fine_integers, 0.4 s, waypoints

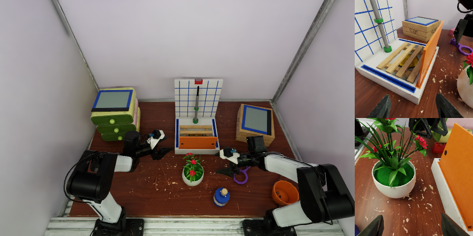R 252 -117 101, 9 89 -45, 100 -6 7, 74. L 344 118 120, 44 -86 -27, -89 -45 -2, 60. Camera -117 54 883, 63 2 -78, 1 -100 -1
25186,-11727,10117,-15861,-15517,-10476,7369,34369,11767,12036,17813,-11154,13706,6038

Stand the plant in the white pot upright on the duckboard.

23695,-9324,7044,-14529,-16244,-9037,7384,28711,11571,10767,17690,-12241,12534,7170
